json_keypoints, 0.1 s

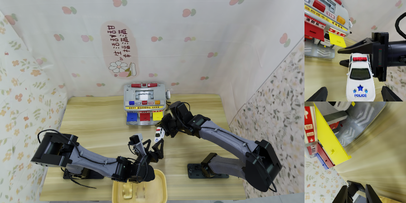R 190 -64 120, 24 64 -73, -58 -51 -64, 27. L 103 -41 149, 86 -48 -19, -24 -70 67, 80. Camera -163 -25 898, 55 -1 -84, -1 -100 0
{"right": {"points": [161.7, -140.7, 207.4, 203.9, -51.8, 134.8, 176.5, -75.8, 104.8]}, "left": {"points": [0.1, 15.7, 171.7, 90.9, -76.6, 182.5, 115.3, -6.3, 115.6]}}

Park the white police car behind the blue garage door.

{"right": {"points": [162.0, -140.1, 207.5, 197.3, -56.9, 128.0, 185.9, -66.8, 115.0]}, "left": {"points": [0.1, 10.1, 178.5, 89.5, -83.7, 190.3, 113.6, -15.7, 120.4]}}
